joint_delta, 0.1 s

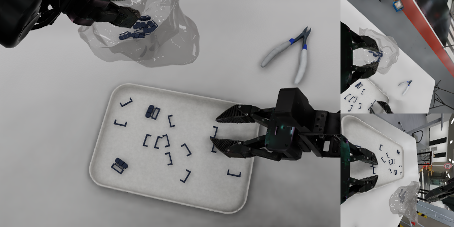R joints -43 -42 78 -76 -39 -7 29, 450 -31 24, 22 83 -50, 97 -26 0, 37. L joints -68 34 -64 -77 38 55 -27, 643 134 161, 42 -40 -81, -78 -62 -10, 36. Camera 152 -6 852, 37 8 -92, 3 -100 -7

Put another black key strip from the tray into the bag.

R498495500488498508496500 L467514468457486525467501
